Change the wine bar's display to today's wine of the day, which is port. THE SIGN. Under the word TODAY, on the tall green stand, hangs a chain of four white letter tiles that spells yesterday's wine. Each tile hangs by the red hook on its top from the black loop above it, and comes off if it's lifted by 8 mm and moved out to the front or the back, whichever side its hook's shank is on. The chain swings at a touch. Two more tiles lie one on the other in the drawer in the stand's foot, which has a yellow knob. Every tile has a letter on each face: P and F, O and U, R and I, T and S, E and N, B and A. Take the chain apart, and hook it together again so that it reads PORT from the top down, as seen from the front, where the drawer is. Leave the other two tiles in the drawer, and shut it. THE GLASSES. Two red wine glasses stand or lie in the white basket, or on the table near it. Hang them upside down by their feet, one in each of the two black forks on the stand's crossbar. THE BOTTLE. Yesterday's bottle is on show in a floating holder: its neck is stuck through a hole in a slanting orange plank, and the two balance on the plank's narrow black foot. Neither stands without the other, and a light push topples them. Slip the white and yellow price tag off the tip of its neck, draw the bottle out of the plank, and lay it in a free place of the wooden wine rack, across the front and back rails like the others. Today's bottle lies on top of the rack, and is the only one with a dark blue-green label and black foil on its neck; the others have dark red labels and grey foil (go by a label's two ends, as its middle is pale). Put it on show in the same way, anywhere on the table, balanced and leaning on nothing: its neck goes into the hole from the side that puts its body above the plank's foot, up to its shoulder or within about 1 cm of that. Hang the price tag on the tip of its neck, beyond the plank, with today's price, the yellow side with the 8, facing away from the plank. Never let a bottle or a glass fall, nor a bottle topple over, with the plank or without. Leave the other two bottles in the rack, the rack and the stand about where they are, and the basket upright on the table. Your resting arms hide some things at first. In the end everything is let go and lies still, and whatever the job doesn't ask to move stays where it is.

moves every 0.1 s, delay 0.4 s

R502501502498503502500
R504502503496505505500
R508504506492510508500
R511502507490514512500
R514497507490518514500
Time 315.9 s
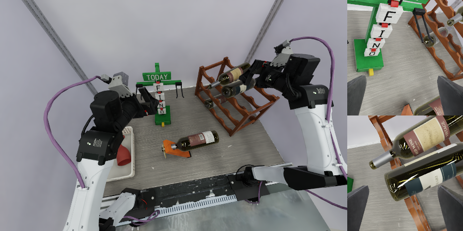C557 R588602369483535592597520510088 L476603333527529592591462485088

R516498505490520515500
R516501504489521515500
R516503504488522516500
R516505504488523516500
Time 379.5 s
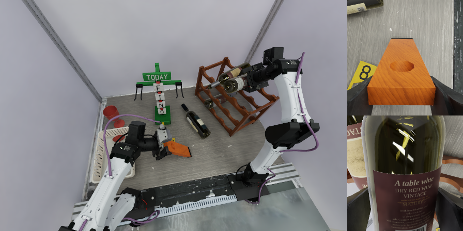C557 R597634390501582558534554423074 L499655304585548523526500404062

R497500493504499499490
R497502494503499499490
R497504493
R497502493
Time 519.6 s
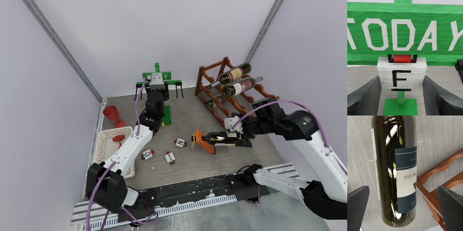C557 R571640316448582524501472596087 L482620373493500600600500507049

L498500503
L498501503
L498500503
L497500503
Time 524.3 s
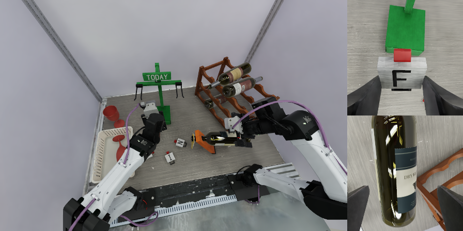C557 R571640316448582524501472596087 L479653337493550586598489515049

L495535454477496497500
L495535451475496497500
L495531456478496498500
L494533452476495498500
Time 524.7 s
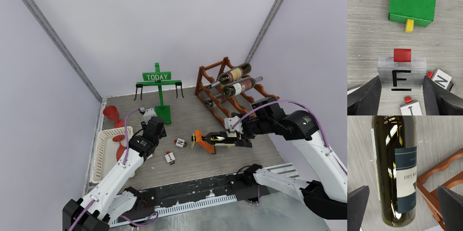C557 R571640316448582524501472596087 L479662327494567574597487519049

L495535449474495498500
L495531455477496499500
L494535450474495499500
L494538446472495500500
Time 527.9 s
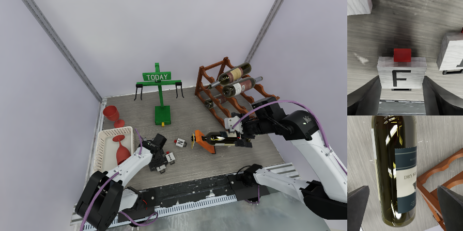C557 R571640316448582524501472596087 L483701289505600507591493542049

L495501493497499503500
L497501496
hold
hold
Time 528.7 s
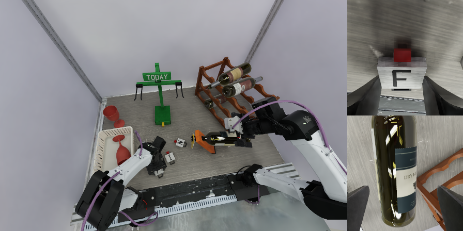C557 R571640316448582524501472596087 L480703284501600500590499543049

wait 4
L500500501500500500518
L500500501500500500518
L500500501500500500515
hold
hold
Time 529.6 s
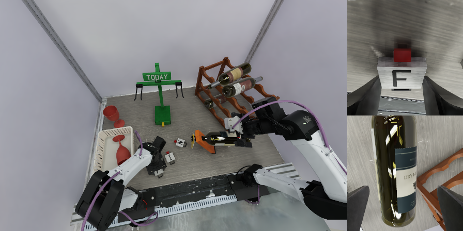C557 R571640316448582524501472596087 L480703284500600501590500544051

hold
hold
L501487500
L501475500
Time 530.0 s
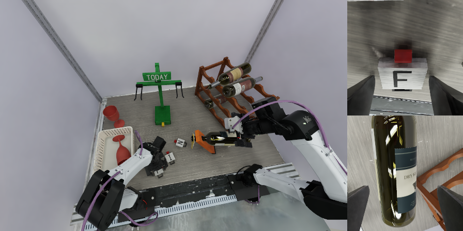C557 R571640316448582524501472596087 L480703284500600500590500544066

L502467505502501499500
L502461510505501499500
L502467521511503500479
L500475528514505502479
L499484539519507503484
L500489549523509504500
L502491544521508503500
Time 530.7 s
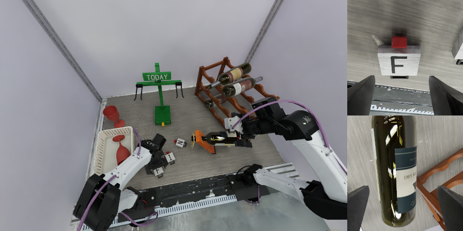C557 R571640316448582524501472596087 L480695286500600503590499544061

L504492551523509503500
L506493556525509503500
L506494551522508502500
L507494555524508503500
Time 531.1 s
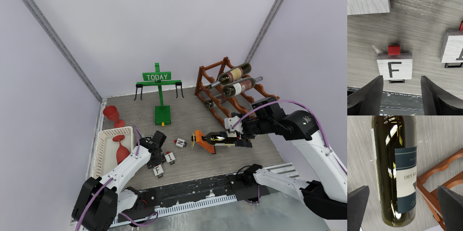C557 R571640316448582524501472596087 L479694294496599516592498538046

L507495557526508504500
L506495550523507504500
L506496552524508504500
L506496553525508505500
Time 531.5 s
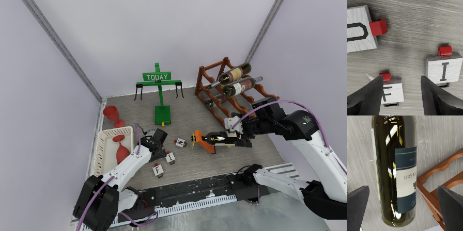C557 R571640316448582524501472596087 L479694305494595532595495532046

L505496546522507504500
L506494550524507505500
L507490553526507505500
L507490547523506504500
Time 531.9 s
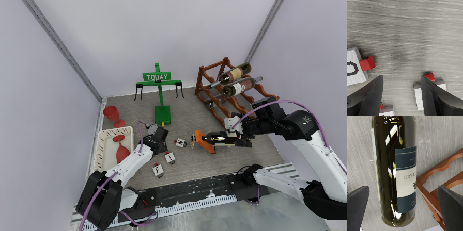C557 R571640316448582524501472596087 L480694317493587549597494525046

L507489546523506504500
L507486543523505504500
L506486542523505504500
L505486534519504503500
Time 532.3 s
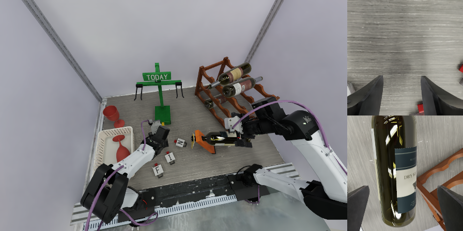C557 R571640316448582524501472596087 L481696328492578562598496518046

L505485531517503502500
L505484528516503501500
L505485526515503501500
L504487523514502501500
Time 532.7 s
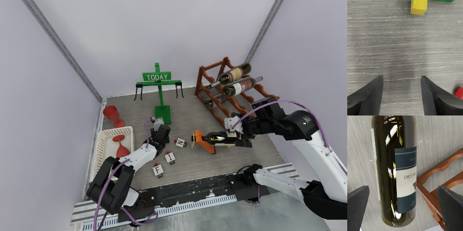C557 R571640316448582524501472596087 L482696336492568573599498513046

L504487521513502501500
L504487520512502501500
L503487519512502501500
L503488518512502501500
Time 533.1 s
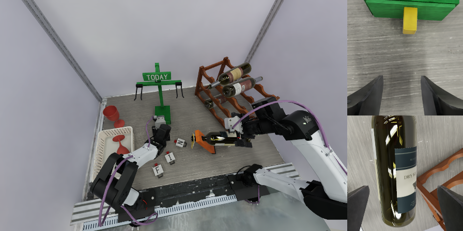C557 R571640316448582524501472596087 L483695341493562578600499510046

L503488514510501500500
L502489512508501500500
L502488510507500500500
L502489509507500499500
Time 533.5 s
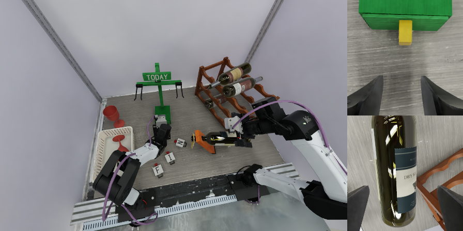C557 R571640316448582524501472596087 L483695345493557582600500508046

L502489509507500499500
L502489509506500499500
L502491507506500499500
L501494505504500500500
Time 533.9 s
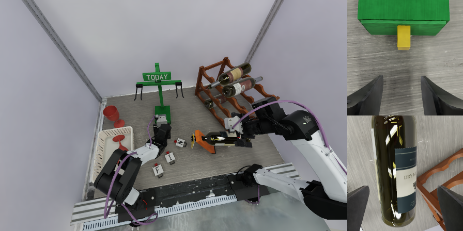C557 R571640316448582524501472596087 L483694345493556583600501508046

L501496503
hold
hold
L500502499
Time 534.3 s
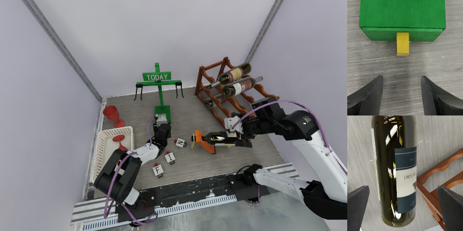C557 R571640316448582524501472596087 L484692347493551586600500508046

L499502499
L499502499
hold
hold
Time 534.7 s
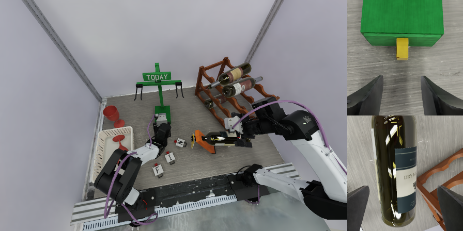C557 R571640316448582524501472596087 L484692348493550586600500508046

hold
L500505506
L500508512
L501507513
L501502518
L502493523504501497500
L503489526505501496500
L504490525505501496500
L505489521505501496500
L505489520505501496500
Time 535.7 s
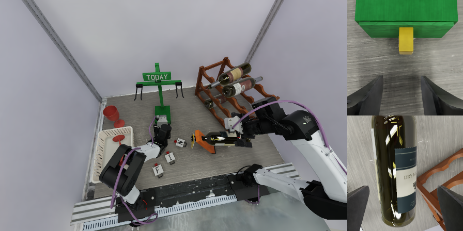C557 R571640316448582524501472596087 L482698348491554583600504508046

L505489520504501496500
L504489522504501497500
L504489522504501497500
L504489518504501497500
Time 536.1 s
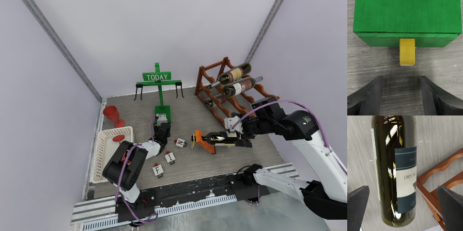C557 R571640316448582524501472596087 L482700351492554584600503508046

L504488515504501497500
L504487513504501497500
L504487513504501497500
L504487513504501496500
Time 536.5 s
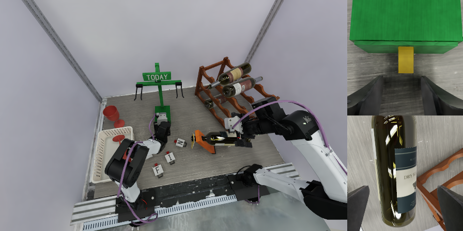C557 R571640316448582524501472596087 L482700354492554584600503508046

L504487513504501496500
L503488512504500497500
L503491508503500498500
L502496503
hold
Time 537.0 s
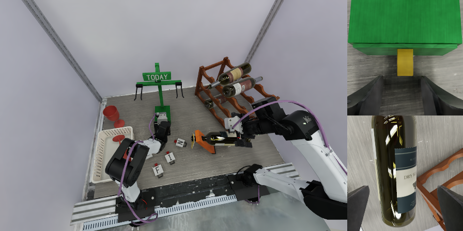C557 R571640316448582524501472596087 L482699356493552585600501507046

hold
hold
L500501499500500500464
L500501499500500500464
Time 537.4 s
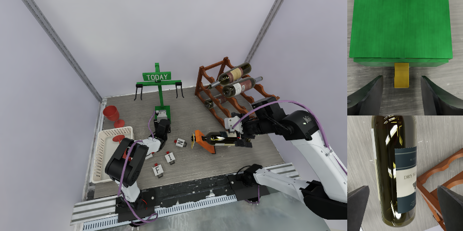C557 R571640316448582524501472596087 L483697357494551586600500507046

L500501499500500500474
L500501499500500500494
L500501499500500500494
L500501499500500500494
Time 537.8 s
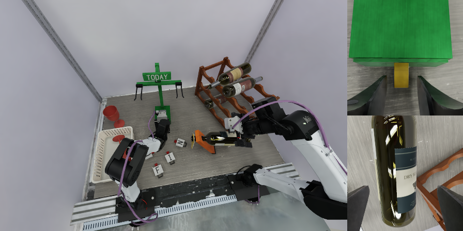C557 R571640316448582524501472596087 L483697357494551586600500507016

L501502488
L502502478
L502503466
L500503456
L500504452
L500504455497499500490
L500504465497499500490
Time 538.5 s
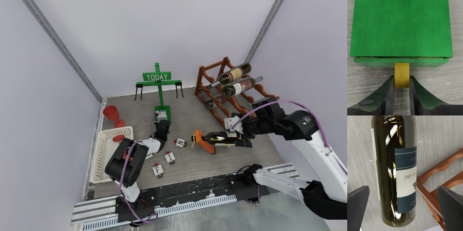C557 R571640316448582524501472596087 L483697355494549587600500507016

L500504470497499500504
L499504472497499500500
L499504472497499500490
L499504473497499500490
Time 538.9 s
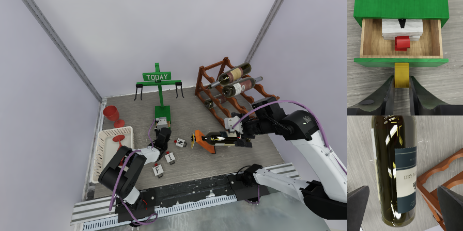C557 R571640316448582524501472596087 L484697343494549587600500507016

L499504477497499500504
L499504478497499500500
L499504479497499500490
L499504479497499500490
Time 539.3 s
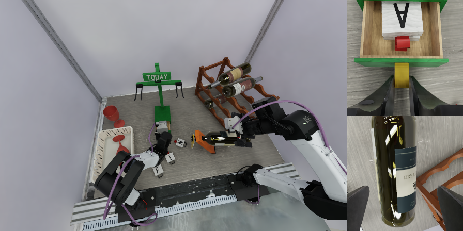C557 R571640316448582524501472596087 L485697339494549587600500507016

L499504479497499500504
L499504482497499500500
L498504485497499500490
L498504488
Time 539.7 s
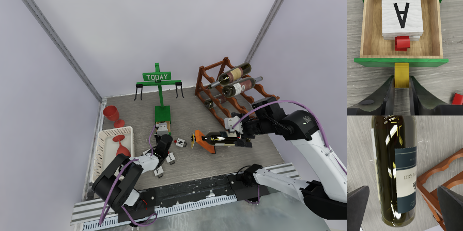C557 R571640316448582524501472596087 L485697336493549587600501507016

L498504489497500500504
L498504489
L498504489497499500490
L498504490
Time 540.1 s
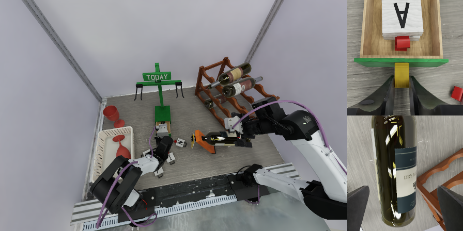C557 R571640316448582524501472596087 L485697334493549587600501507016

L498504493498499500504
L498503496
L498503497499499500490
L498503498
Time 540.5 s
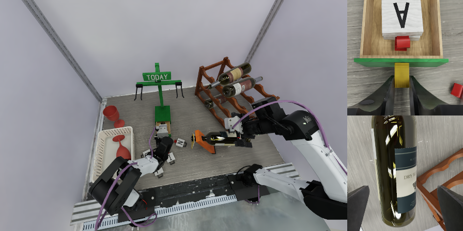C557 R571640316448582524501472596087 L485697332493550587600501507016

L498503498499499500504
L498503499
L498503499499499500490
L498503499
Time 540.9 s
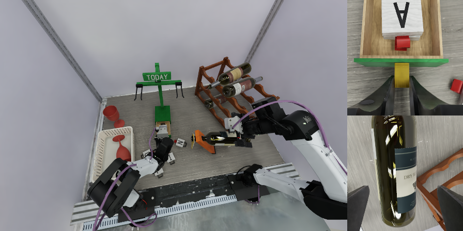C557 R571640316448582524501472596087 L485697332493550586600500507016

L498503499499500500504
L499503499
L499503499499500500490
L500503498
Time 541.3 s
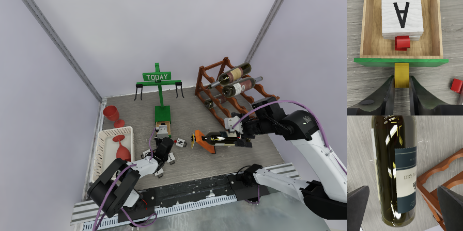C557 R571640316448582524501472596087 L485697332493550586600500507016

L500503498499500500504
L500503498
L499503498499500500490
L499503499
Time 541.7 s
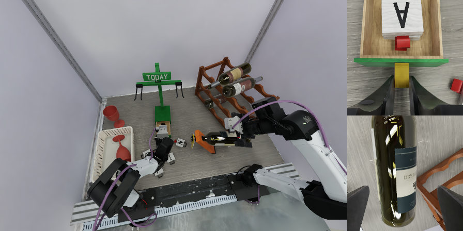C557 R571640316448582524501472596087 L485697332493550586600500507016

L500503498499500500526
L500503498499500500526
L500502499499501501523
L503494506502502501500
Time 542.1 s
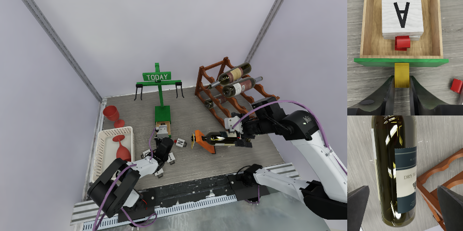C557 R571640316448582524501472596087 L485697331493550586600500508016

L505490509504503501500
L505490509504502501500
L505490509504502501500
L505479505504501500500
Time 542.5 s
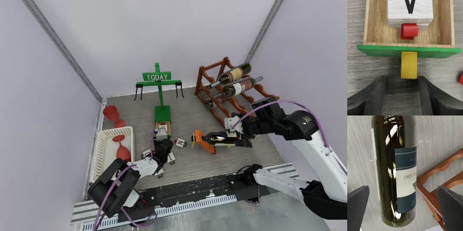C557 R571640316448582524501472596087 L484700329492554584600500509041

L505469501504501499500
L504463499502500499500
L501462498499500500500
L499472505491499501524
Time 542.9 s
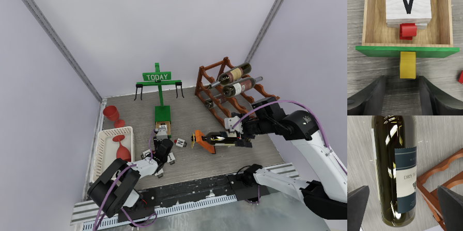C557 R571640316448582524501472596087 L484700329493553584600501508041

L496483509483499502524
L494494515476500502517
L490504517471499501500
L489517514466500501500
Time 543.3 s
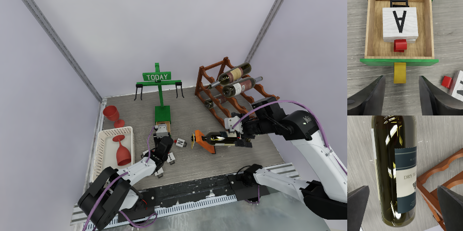C557 R571640316448582524501472596087 L487688331495550586600498507047

L490522508464502501500
L491520504464502500500
L492516500466502499500
L493513494472502499500
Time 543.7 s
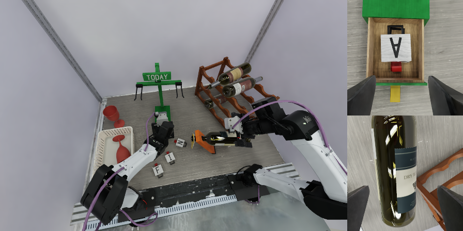C557 R571640316448582524501472596087 L486682342495564576600498508064

L493512490474502500500
L493511488476501500500
L493508492478501500500
L493506492482500500500
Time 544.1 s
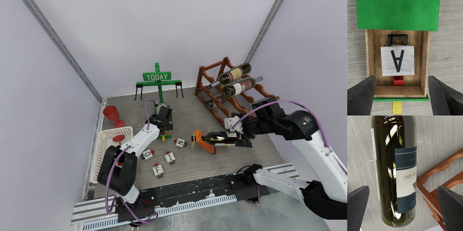C557 R571640316448582524501472596087 L485685350497582557600498508064

L493506490482500501500
L494505490481500501500
L495504492483500501500
L494504490485500500500
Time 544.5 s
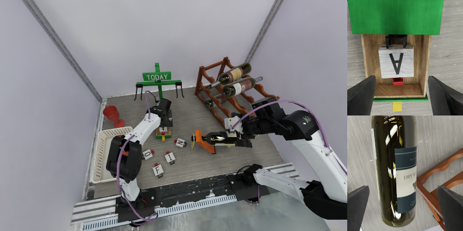C557 R571640316448582524501472596087 L485686351499590543600498508064

L492504486485499501500
L493503486488499501500
L494502489491499501500
L493503488492499501500
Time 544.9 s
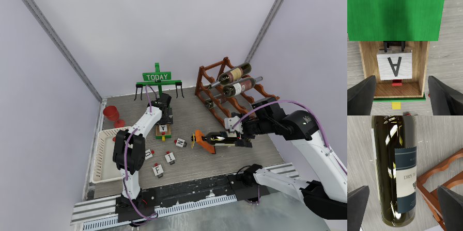C557 R571640316448582524501472596087 L486687353500594534600498507064

L493502489493499501500
L493502491494499501500
L494502492496499501500
L496502494497500501500
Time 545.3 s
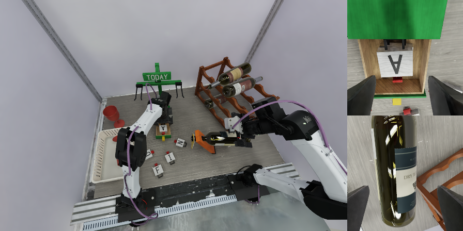C557 R571640316448582524501472596087 L485687352500596528600498507064

L499501496
L500501498
hold
hold
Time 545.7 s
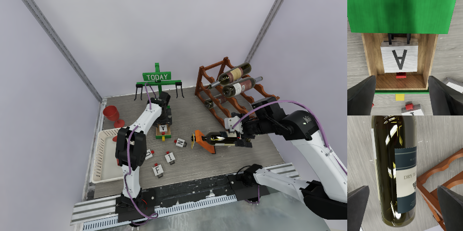C557 R571640316448582524501472596087 L484687350499597524600499508064

hold
L501505500500497500500
L501510500500495500500
L500515499500494500500
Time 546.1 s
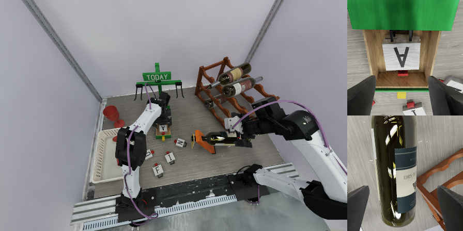C557 R571640316448582524501472596087 L484687349499597523600500508064

L500520499500493500500
L500518499500494500500
L500517501501495500500
L500515502502496500500
L500515502502496500500
L500513501501497500500
L500512502501497500500
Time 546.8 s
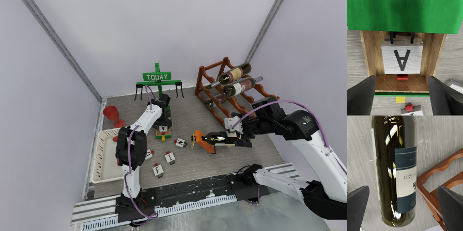C557 R571640316448582524501472596087 L484691348498598522599499511064

L500513502501497500500
L500516501501497501500
L499514500501497501500
L499511500501497501500
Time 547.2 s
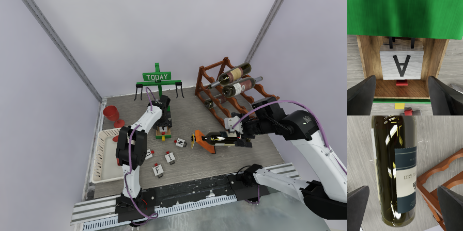C557 R571640316448582524501472596087 L484693349498597523599499511064

L499508500501497500500
L499506501501497501500
L499506500501497501500
L499505500
